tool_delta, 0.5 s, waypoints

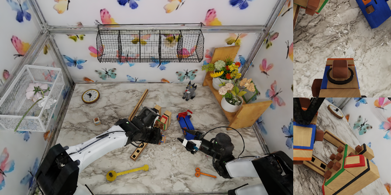R 166 734 399, -80 13 58, 36 -67 65, 49. L 49 726 379, 51 82 27, 85 -41 -35, 31. Camera 867, 0 76 65, 100 0 0

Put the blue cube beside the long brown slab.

R515463522525475542501 L458440466537484427484
